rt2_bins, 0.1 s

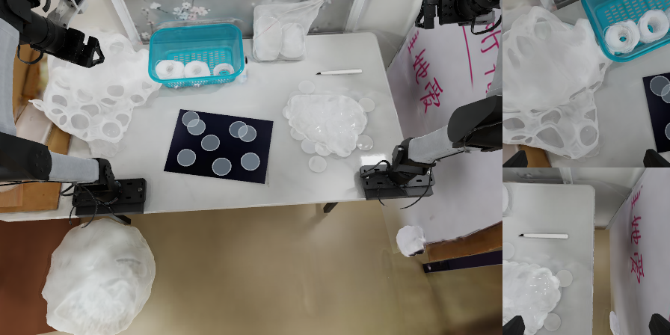R 268 -442 319, 47 2 -88, 3 -100 0, 95. L 259 385 287, 40 -11 -91, -39 -92 -6, 89. Camera -286 13 872, 37 -1 -93, -6 -100 -1

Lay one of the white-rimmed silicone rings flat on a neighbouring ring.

0 128 128 128 128 128 128 0 126 120 124 132 129 114 21
